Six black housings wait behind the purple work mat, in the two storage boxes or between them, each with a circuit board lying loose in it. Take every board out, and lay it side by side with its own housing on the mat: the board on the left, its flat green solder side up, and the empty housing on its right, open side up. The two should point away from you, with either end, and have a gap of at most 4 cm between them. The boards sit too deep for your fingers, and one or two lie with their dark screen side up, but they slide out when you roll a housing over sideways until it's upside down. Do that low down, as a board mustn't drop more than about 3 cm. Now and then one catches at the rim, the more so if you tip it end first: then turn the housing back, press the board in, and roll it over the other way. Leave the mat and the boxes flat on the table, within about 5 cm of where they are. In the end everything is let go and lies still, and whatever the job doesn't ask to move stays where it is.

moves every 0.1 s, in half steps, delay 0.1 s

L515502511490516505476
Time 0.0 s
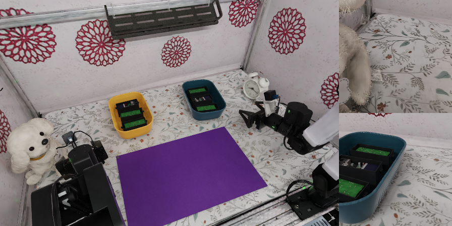C544 R584638399449517584585498552093 L425639347443533575579499561092

L531502521478532508476
L555502537463558515487
L573492552455576521500
L584494558450588523500
L588510553444592521500
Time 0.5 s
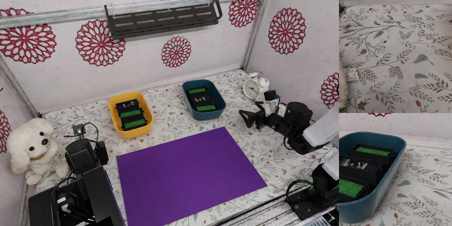C544 R584638399449517584585498552093 L432640352460544581591512539069

L590520545441594520500
L588526540439594519500
L586528533437594519500
L586524527437594519500
L585518522437592517500
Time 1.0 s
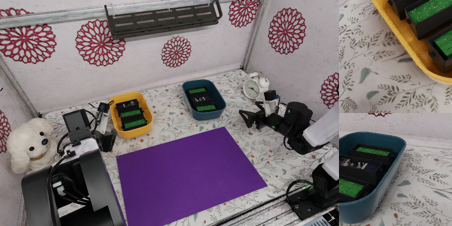C544 R584638399449517584585498552093 L444638366495566575593530480069

L583516517437592517500
L576516513438586515500
L570518506439582513500
L563522500444572511500
L559522494446566509500
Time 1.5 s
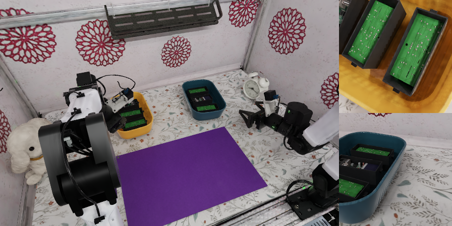C544 R584638399449517584585498552093 L455636379517586548565528429069

L549524506457552509500
L539522523468542508500
L524538516475528504500
L511552506477518501500
L506550483478510497500
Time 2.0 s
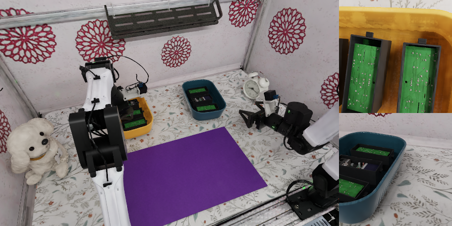C544 R584638399449517584585498552093 L462639391521593531539520410069

L504534480482506496500
L504516480488502498500
L503506484492502499500
L502506488494502498500
L502506488494502498500
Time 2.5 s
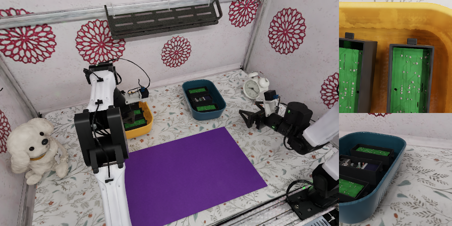C544 R584638399449517584585498552093 L463644390522594524537515408069

L504506489494502498500
L504504489494502498500
L503504491
L502504494
hold
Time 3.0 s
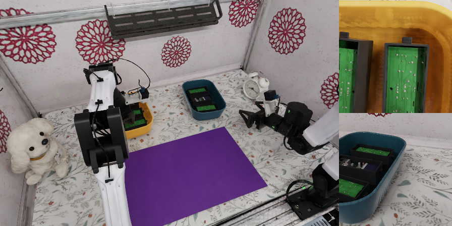C544 R584638399449517584585498552093 L463644389522595522536513408069

hold
hold
hold
hold
hold
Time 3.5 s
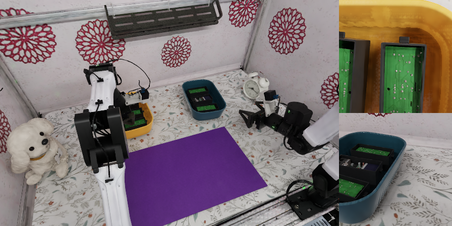C544 R584638399449517584585498552093 L463644389523595522536513408069

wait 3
L510504501499500497490
L520510503495502496490
L530532504491502495495
L537550504487502494500
L535562501485502493500
L530564506487502494500
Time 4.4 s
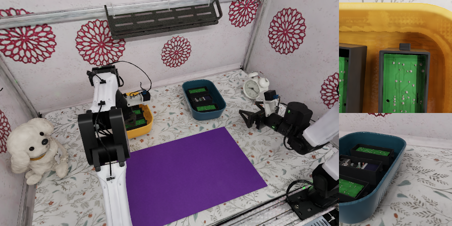C544 R584638399449517584585498552093 L465649390524595518535509407059

L517548506491500495500
L511530506495498496500
L509510503
L509500503
L508498503
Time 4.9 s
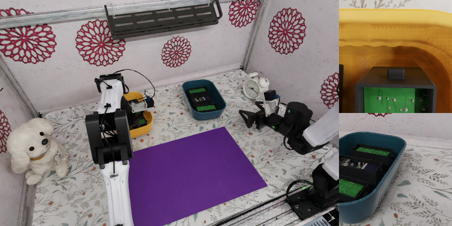C544 R584638399449517584585498552093 L468658390526596513534503406059

L506498502
L506498502
L506498502
L504498499
L504498499
hold
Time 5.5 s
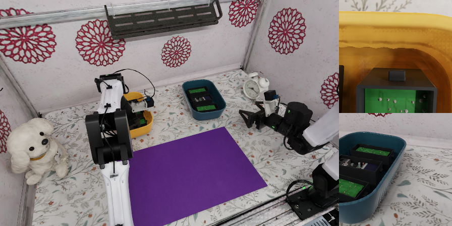C544 R584638399449517584585498552093 L468658390527596513535502407059

hold
hold
hold
hold
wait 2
L498498499500500500460
